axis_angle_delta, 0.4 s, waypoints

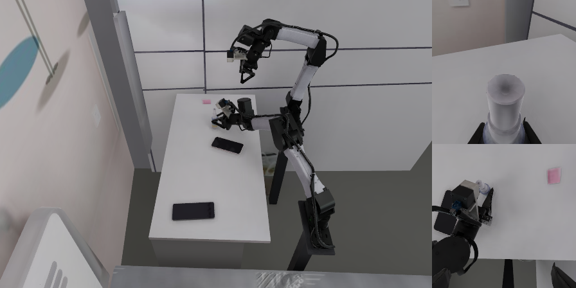R 285 -303 272, 40 3 -91, 0 -100 -3, 92. L 411 -240 54, 89 -34 -32, -35 -94 1, 31. Camera 370 914 1032, 2 -71 -71, -100 -3 0

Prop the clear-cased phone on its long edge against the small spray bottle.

right position: 2.1 6.9 -6.8; rotation: 0.08 0.67 -0.74 12.4
left position: 2.5 11.6 3.7; rotation: 0.22 -0.80 0.56 0.7; gripper: 0.0
